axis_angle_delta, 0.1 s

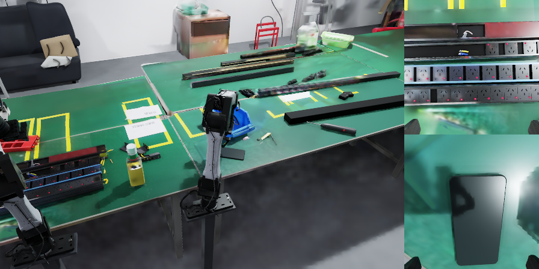R 293 -495 97, 6 2 -100, 85 -53 4, 94. L 272 356 306, 48 1 -88, 2 -100 0, 95. Camera -720 -31 938, 76 -26 -59, -32 -95 1

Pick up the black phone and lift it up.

right position: -0.5 -1.2 -1.9; rotation: -0.09 0.98 0.20 2.8; gripper: 9.4
left position: 0.0 0.0 0.0
